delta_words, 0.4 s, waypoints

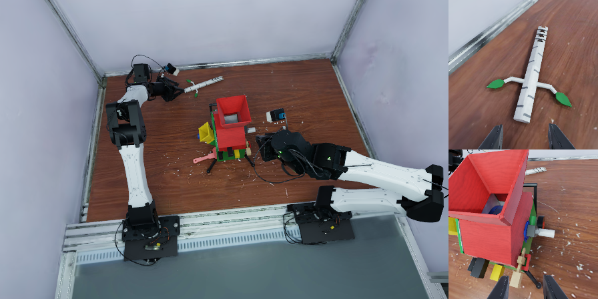R 109 706 407, -42 54 73, 91 21 36, 28. L -222 887 773, 67 53 52, 61 0 -79, 38. Camera 936, -2 89 46, 100 2 0

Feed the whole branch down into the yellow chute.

R right 0 open 1 L right 11 down 15 away 7 tipaway 1 cw 2 tipright 1 open 1
